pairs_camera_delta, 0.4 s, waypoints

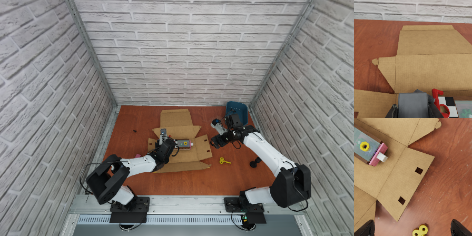R 237 131 853, -32 28 90, 83 -38 41, 85. L -74 132 896, -5 -42 90, 100 -5 3, 30. Camera 901, 1 -63 -78

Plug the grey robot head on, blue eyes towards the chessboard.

R: position x=+57 y=-11 z=-27 rotation rx=+0.1 ry=+11.8 rz=+9.0 grip=+1 | L: position x=-5 y=+5 z=+2 rotation rx=+0.0 ry=-1.2 rz=-0.5 grip=-6
